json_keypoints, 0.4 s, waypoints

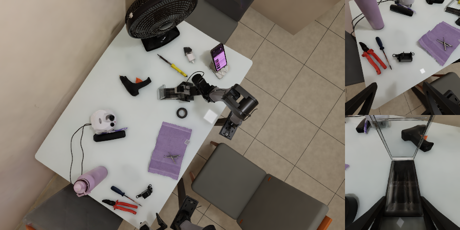R 371 -306 16, 71 42 -56, 51 -86 0, 68. L 182 372 147, 61 -36 -71, -50 -87 1, 92. Camera 308 -123 1227, 3 -4 -100, -88 -47 0
{"right": {"points": [285.5, -356.7, 83.4, 348.6, -268.0, 16.4, 393.4, -343.5, 16.2]}, "left": {"points": [108.7, 415.1, 231.8, 153.7, 323.5, 147.6, 209.5, 420.0, 146.1]}}

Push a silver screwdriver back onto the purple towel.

{"right": {"points": [287.4, -359.1, 77.2, 351.4, -271.1, 12.5, 394.6, -339.7, 12.6]}, "left": {"points": [108.5, 413.6, 231.3, 153.6, 322.6, 146.4, 209.6, 419.1, 146.1]}}
